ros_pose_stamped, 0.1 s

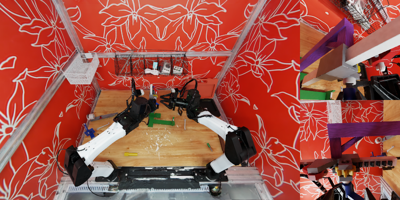R 359 -9 308, 28 96 -4, -5 -3 -100, 37. L 336 43 315, 83 -46 -32, -11 -69 72, 16. Camera -138 59 881, 65 1 -76, 0 -100 -1
right_pose: {position: {x: 0.3593, y: -0.0094, z: 0.3076}, orientation: {x: -0.712, y: 0.117, z: -0.084, w: 0.688}}
right_gripper: {position: 0.0369}
left_pose: {position: {x: 0.3364, y: 0.0434, z: 0.3149}, orientation: {x: 0.801, y: 0.141, z: 0.451, w: 0.368}}
left_gripper: {position: 0.0155}

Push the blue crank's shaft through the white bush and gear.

right_pose: {position: {x: 0.3593, y: -0.0094, z: 0.3077}, orientation: {x: -0.712, y: 0.117, z: -0.084, w: 0.688}}
right_gripper: {position: 0.0360}
left_pose: {position: {x: 0.3431, y: 0.0415, z: 0.3125}, orientation: {x: 0.792, y: 0.136, z: 0.464, w: 0.373}}
left_gripper: {position: 0.0126}
